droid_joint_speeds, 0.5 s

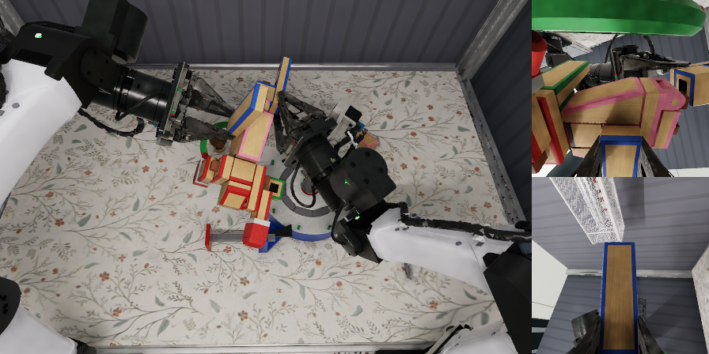R joints 37 95 41 66 5 95, 384 -33 274, 83 52 23, 13 22 -97, 31. L joints -18 101 102 -65 66 -101, 310 45 314, -10 -92 -37, 94 -21 27, 31. Camera 3 4 709, 49 -2 -87, -1 -100 2

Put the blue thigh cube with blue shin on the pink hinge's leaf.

[0.00, -0.01, 0.00, 0.02, 0.00, 0.00, 1.00, 0.00, -0.01, -0.01, 0.02, 0.01, -0.02, 1.00]
